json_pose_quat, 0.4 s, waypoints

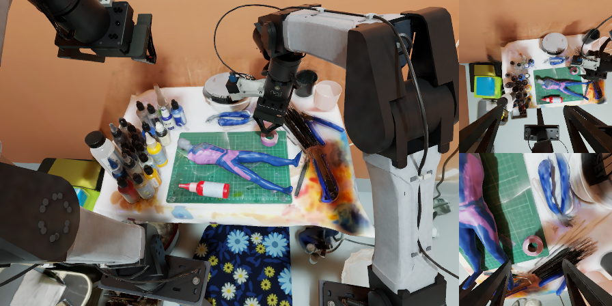R 380 18 80, 4 14 -99, 99 -15 2, 77. L 273 256 319, 46 0 -89, 1 -100 1, 92. Camera -79 -3 569, 57 17 -81, 17 -98 -9
{"right": {"position": [0.380, 0.018, 0.080], "rotation": [0.042, -0.756, -0.651, -0.061], "gripper": 0.077}, "left": {"position": [0.273, 0.256, 0.319], "rotation": [0.002, 0.971, 0.004, 0.238], "gripper": 0.092}}

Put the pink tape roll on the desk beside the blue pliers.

{"right": {"position": [0.371, 0.013, 0.019], "rotation": [0.044, -0.757, -0.650, -0.046], "gripper": 0.076}}
